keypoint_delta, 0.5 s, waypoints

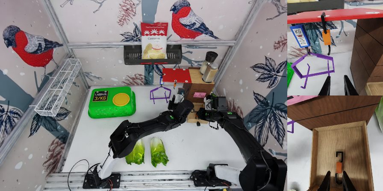R 346 715 464, -16 79 60, 96 27 -10, 21. L 194 628 533, 8 19 98, 99 6 -9, 21. Camera 884, -1 75 66, 100 1 0

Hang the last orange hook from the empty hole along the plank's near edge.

R497514512506501500498499500 L492473489501492503491496501
